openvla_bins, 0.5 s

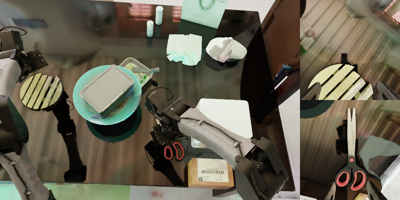R 67 128 861, 0 36 93, 91 -39 15, 51. L -477 -130 953, -24 -5 97, 82 -54 18, 91. Camera 903, 2 -44 -90

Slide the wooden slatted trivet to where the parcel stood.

128 128 128 128 128 128 138 121 124 136 121 124 137 255
